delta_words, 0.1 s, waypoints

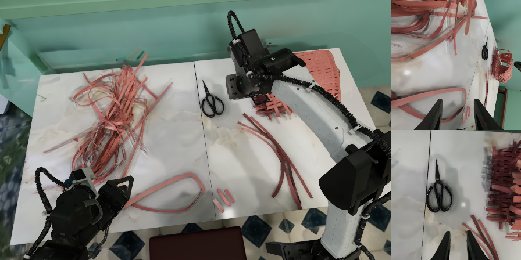R 127 611 401, -10 91 40, 98 2 21, 21. L -185 646 125, 34 60 72, 52 -76 39, 40. Camera 763, 0 92 40, 100 0 0

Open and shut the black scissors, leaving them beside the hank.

R right 55 up 46 near 41 tipnear 2 ccw 2 tipright 2 open 1 L right 0 ccw 1 open 1
